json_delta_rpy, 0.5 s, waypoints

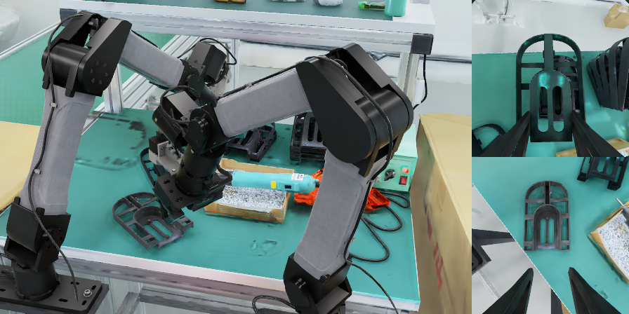R 169 36 84, 28 35 -89, 79 -61 0, 55. L 523 42 88, 70 -20 -69, -14 -98 14, 58. Camera -602 -235 664, 84 19 -50, 22 -98 0

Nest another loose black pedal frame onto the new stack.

{"right": {"position": {"x": 0.1, "y": 0.0, "z": 0.0}}, "left": {"position": {"x": 10.2, "y": -23.2, "z": -22.0}, "rotation": {"roll": -0.2, "pitch": 1.0, "yaw": -1.3}, "grip": 0.49}}
